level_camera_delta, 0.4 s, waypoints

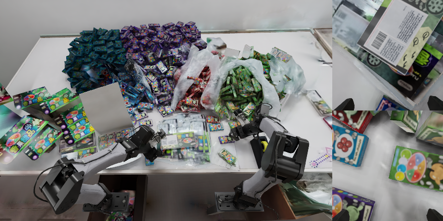R 374 878 436, -22 93 31, 91 8 41, 91. L -83 847 341, 36 86 35, 61 6 -79, 85. Camera 917, -2 83 56, 100 3 0

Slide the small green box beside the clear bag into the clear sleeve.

R524493540512519496501 L543500535510573490507
